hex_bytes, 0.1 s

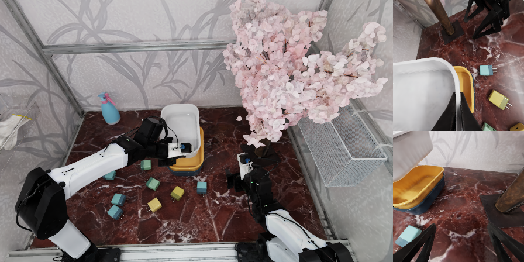R 153 762 417, -24 43 87, 96 -2 28, 93. L -68 693 440, 67 69 27, 1 36 -93, 5. Camera 873, -1 78 63, 100 2 0

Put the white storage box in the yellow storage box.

8008008008008008000008038027FB800800800FFF
